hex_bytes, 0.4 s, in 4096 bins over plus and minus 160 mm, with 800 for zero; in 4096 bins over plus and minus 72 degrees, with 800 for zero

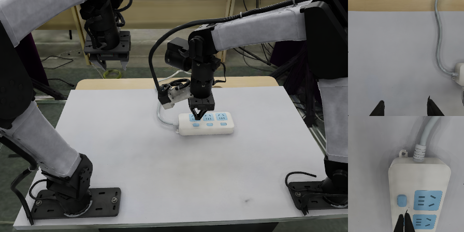R 74 499 520, -1 100 -1, -6 1 100, 0. L -152 349 551, -1 94 33, 100 0 3, 45. Camera 562, 0 69 72, 100 -1 0

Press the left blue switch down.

82A8038087FB7FA807FFF800800800800800800802
